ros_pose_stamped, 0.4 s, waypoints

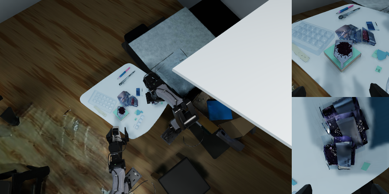R 219 -276 65, -1 -1 -100, -61 -79 1, 74. L 249 27 107, 65 -63 -42, -69 -72 1, 80. Camera 3 42 1368, 20 -21 -96, -73 -68 0
right_pose: {position: {x: 0.2187, y: -0.2763, z: 0.0648}, orientation: {x: 0.946, y: -0.323, z: -0.002, w: 0.005}}
right_gripper: {position: 0.0740}
left_pose: {position: {x: 0.2494, y: 0.0268, z: 0.1066}, orientation: {x: 0.783, y: -0.313, z: 0.497, w: 0.204}}
left_gripper: {position: 0.0796}

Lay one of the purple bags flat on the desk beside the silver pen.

right_pose: {position: {x: 0.2205, y: -0.2771, z: 0.0180}, orientation: {x: 0.950, y: -0.311, z: -0.007, w: 0.001}}
right_gripper: {position: 0.0739}
left_pose: {position: {x: 0.2493, y: 0.0268, z: 0.1065}, orientation: {x: 0.784, y: -0.313, z: 0.497, w: 0.203}}
left_gripper: {position: 0.0804}
